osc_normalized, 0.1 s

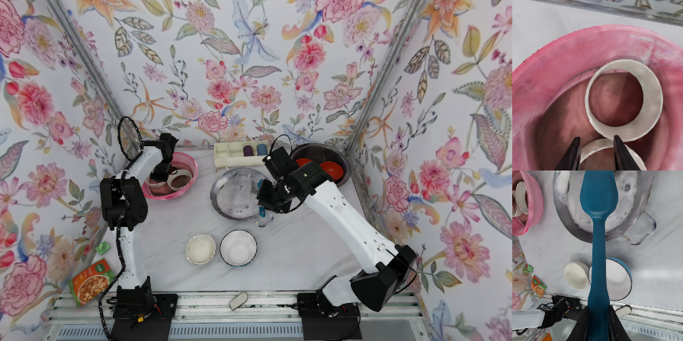R 241 -89 265, 24 41 -88, -22 -86 -46, 19. L 478 364 103, 18 46 -87, 98 -1 20, 30. Camera -125 -64 872, 64 0 -77, -1 -100 0

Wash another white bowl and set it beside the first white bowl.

[0.000, 0.000, 0.000, 0.000, 0.000, 0.000, 1.00, 0.000, 0.000, 0.000, 0.000, 0.000, 0.000, 0.35]
